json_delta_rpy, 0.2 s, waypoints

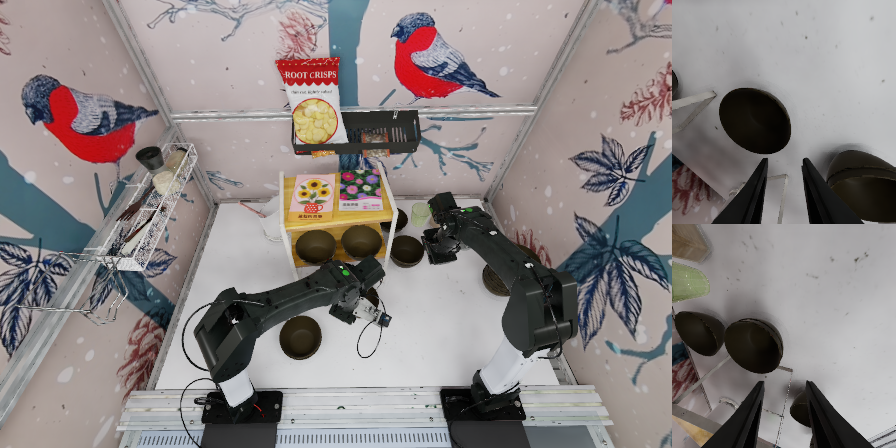R 373 -224 151, 25 5 -97, -95 -18 -26, 40. L 224 21 113, 19 -10 -98, -85 47 -22, 35. Camera -119 51 897, 64 1 -77, -1 -100 -2

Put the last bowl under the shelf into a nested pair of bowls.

{"right": {"position": {"x": 12.2, "y": 25.0, "z": -26.6}, "rotation": {"roll": -0.1, "pitch": 0.0, "yaw": 4.2}, "grip": 0.44}, "left": {"position": {"x": -4.1, "y": -0.5, "z": -6.7}, "rotation": {"roll": 0.4, "pitch": 0.9, "yaw": -1.2}, "grip": 0.39}}
